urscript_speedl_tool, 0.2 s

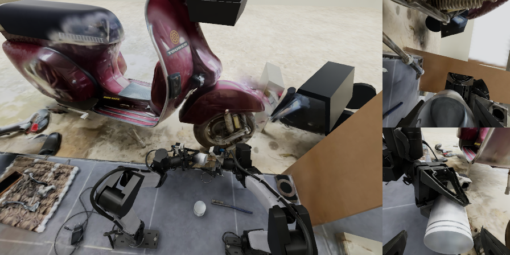R 73 675 406, -91 26 34, 33 -7 94, 87. L 34 688 436, 95 1 31, -4 -99 14, 57. Camera 1146, 0 74 68, 100 -1 0

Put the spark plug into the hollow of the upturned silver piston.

speedl(in_tool([-0.087, 0.038, -0.179, -0.17, -0.29, -0.04]), a=5) # right
rq_move(53) # right
speedl(in_tool([0.030, 0.002, -0.076, 0.18, -0.04, 0.38]), a=5) # left
rq_move(209) # left
